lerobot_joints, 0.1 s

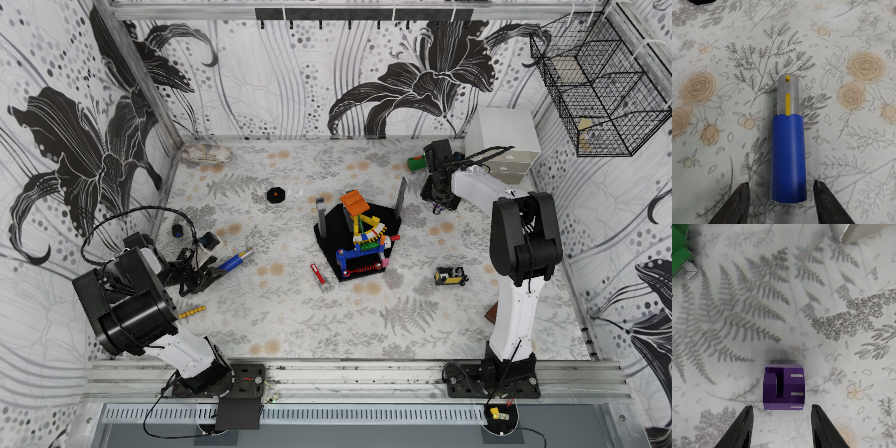R joints 12 121 88 -37 17 38, 471 -250 53, 39 -21 -90, -48 -88 0, 41. L joints 35 94 40 -30 44 83, 269 356 37, 46 -52 -72, -77 -64 -3, 42. Camera -125 39 903, 52 1 -86, 0 -100 -1
{"right_j1.pos": 12.4, "right_j2.pos": 121.0, "right_j3.pos": 87.8, "right_j4.pos": -36.9, "right_j5.pos": 16.9, "right_j6.pos": 37.7, "right_grip.pos": 45, "left_j1.pos": 34.6, "left_j2.pos": 94.3, "left_j3.pos": 40.0, "left_j4.pos": -30.5, "left_j5.pos": 44.2, "left_j6.pos": 83.5, "left_grip.pos": 46}

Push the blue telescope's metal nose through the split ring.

{"right_j1.pos": 12.4, "right_j2.pos": 121.0, "right_j3.pos": 87.8, "right_j4.pos": -36.9, "right_j5.pos": 16.9, "right_j6.pos": 37.7, "right_grip.pos": 45, "left_j1.pos": 34.3, "left_j2.pos": 94.5, "left_j3.pos": 40.2, "left_j4.pos": -31.5, "left_j5.pos": 45.3, "left_j6.pos": 83.1, "left_grip.pos": 48}
